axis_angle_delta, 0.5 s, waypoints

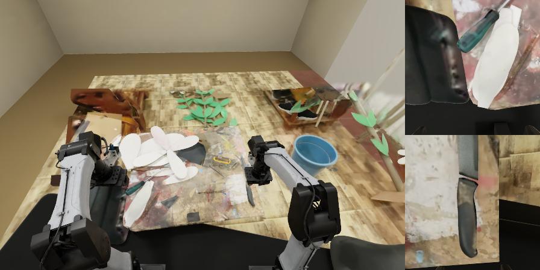R 329 -208 92, -2 -1 -100, 4 -100 1, 44. L 274 355 192, 12 -1 -99, -2 -100 1, 76. Camera -48 12 838, 66 1 -75, 1 -100 0

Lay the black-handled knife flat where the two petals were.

right position: 2.0 0.8 -7.2; rotation: -0.90 -0.43 -0.01 1.0; gripper: 4.4
left position: 0.0 0.0 0.0; gripper: 7.6
